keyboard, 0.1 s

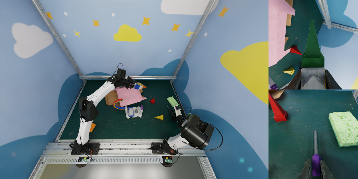R 380 768 347, -24 47 85, 96 1 26, 15. L 20 570 531, 78 53 33, 38 -82 43, 38. Camera 800, 1 78 63, 100 -2 0

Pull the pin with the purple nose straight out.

R> x6 L> x38
